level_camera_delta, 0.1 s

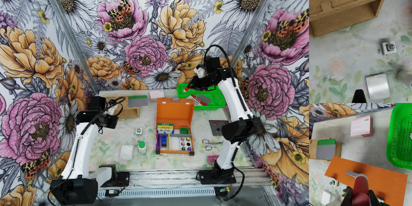R 221 549 594, -48 75 46, 87 46 16, 21. L -235 646 402, 11 88 46, 97 0 -23, 0. Camera 881, 0 76 65, 100 0 0

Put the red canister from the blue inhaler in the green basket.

R513506533509496509479 L500500500500500500501
